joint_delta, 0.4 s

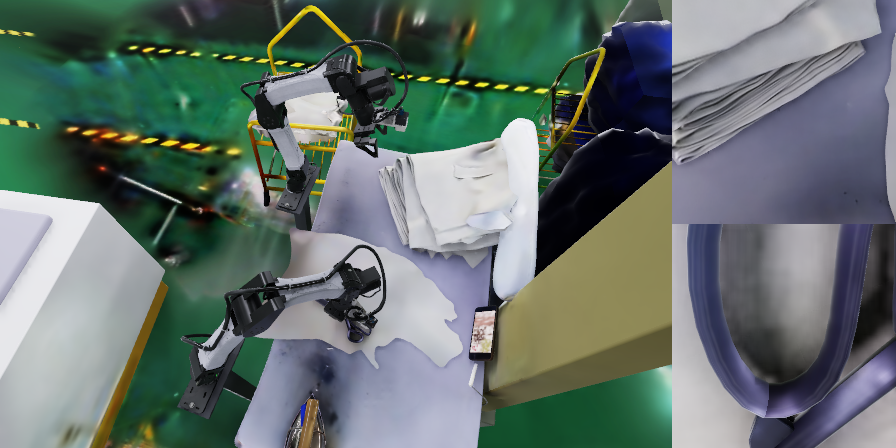R joints 44 129 98 -63 0 58, 297 -53 20, -5 -3 -100, -25 -97 4, 22. L joints 11 77 98 -84 7 11, 276 376 319, 47 -2 -88, -1 -100 2, 92. Camera 387 -390 1143, -15 48 -86, 95 31 1

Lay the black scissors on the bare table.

R433473549442505433478
